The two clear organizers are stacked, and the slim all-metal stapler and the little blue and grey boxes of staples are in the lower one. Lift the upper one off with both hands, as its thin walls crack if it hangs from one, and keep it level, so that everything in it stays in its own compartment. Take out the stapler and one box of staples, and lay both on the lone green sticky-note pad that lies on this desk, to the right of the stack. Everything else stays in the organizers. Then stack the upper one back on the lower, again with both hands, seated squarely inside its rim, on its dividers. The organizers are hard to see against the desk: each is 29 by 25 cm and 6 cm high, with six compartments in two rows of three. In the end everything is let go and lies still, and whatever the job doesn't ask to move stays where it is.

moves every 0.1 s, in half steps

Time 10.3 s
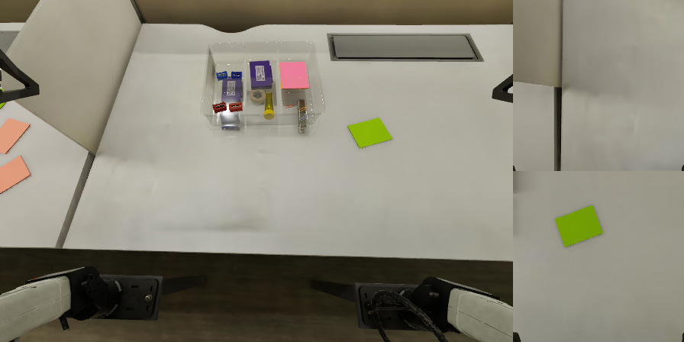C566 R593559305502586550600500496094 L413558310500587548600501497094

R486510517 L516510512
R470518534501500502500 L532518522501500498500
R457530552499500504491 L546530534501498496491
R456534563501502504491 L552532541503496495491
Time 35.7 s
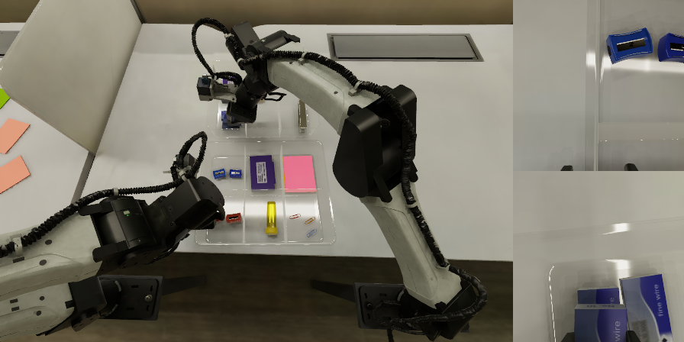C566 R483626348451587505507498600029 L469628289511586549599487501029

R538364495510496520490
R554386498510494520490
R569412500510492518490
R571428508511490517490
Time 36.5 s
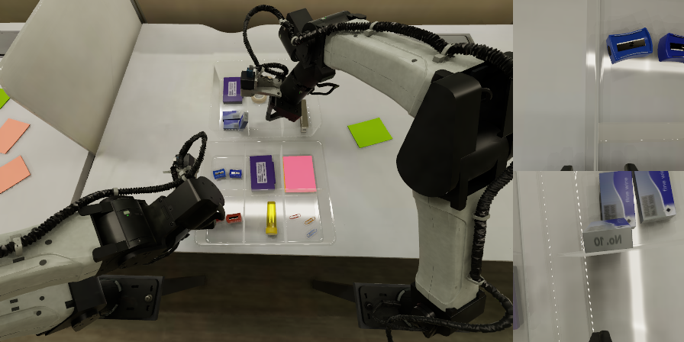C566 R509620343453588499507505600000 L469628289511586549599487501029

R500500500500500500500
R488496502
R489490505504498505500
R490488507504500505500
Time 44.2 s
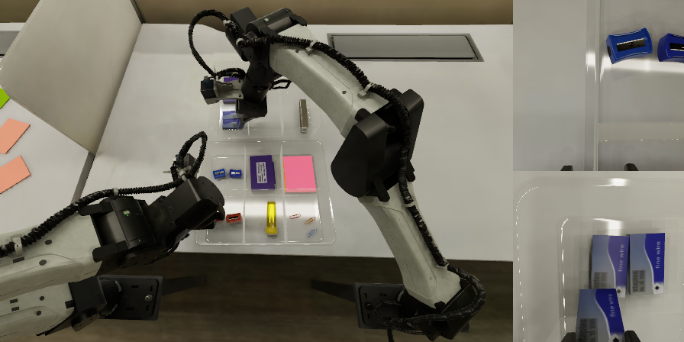C566 R491622346466594505495492600029 L469628289511586549599486501030

R497418497500502529490
R497394497502504533490
R494368500505506536490
R496346501510506539490
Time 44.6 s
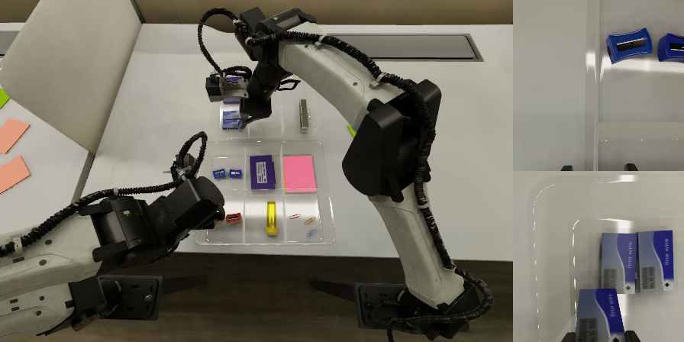C566 R492620345460592501497498600029 L469628289511586549599486501030

R495352504512506534490
R494346502513506536490
R500350500513506536490
R510350497511508536490
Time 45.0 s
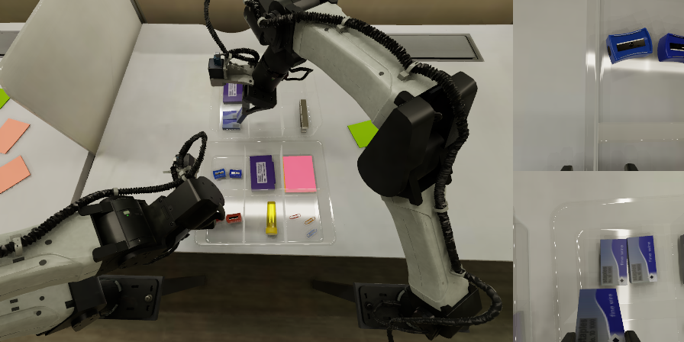C566 R493611344453588502501499600029 L469628289511586549599486501030

R531362499514514533490
R545372503515518531490
R553386503517518528490
R551392510521518527490
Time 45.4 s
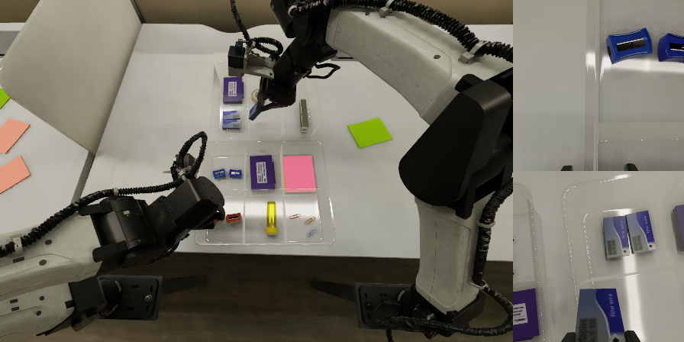C566 R503605342449586504511502599029 L469628289511586549599486501030

R551400510520518525490
R553402509522518525490
R555404509525522526490
R561406509528526529490
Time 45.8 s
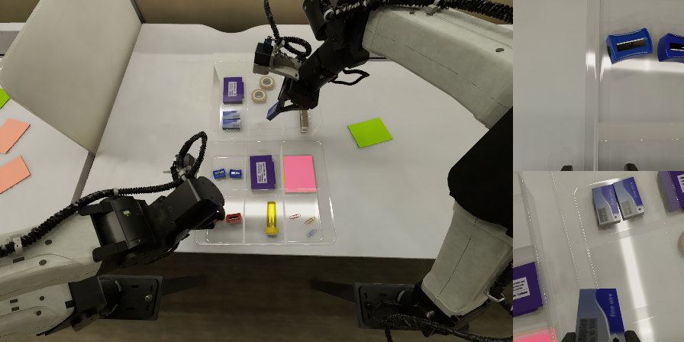C566 R515604340447585509522503597029 L469628289511586549599486501030

R564410510534530531490
R563412517539532532490
R565412520543534533490
R562410527545536532490
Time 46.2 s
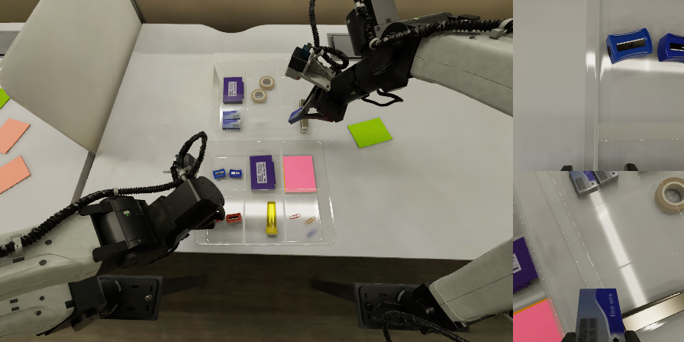C566 R529605337446581523540501592029 L469628289511586549599486501030

R565412529545536532490
R565412530547536532490
R565412529547536532490
R567412528549536531490
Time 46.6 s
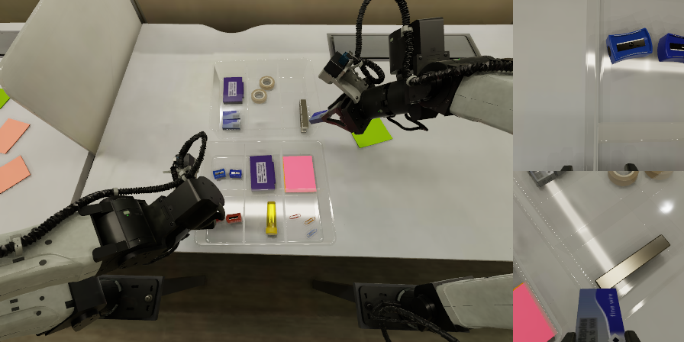C566 R543607336446574541559498581029 L469628289511586549599486501030

R569410529548536529490
R571408529550536529490
R571408529550534527490
R573410526551534524490
